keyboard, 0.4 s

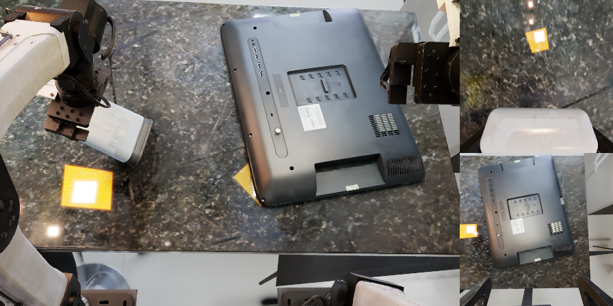R 267 394 274, 0 88 48, 100 0 -1, 95. L -245 617 335, -24 97 6, 19 -1 98, 89. Camera 716, 4 92 39, 100 -5 0

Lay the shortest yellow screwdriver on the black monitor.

L> d18 r9 w15 i2 e13 j6 x41
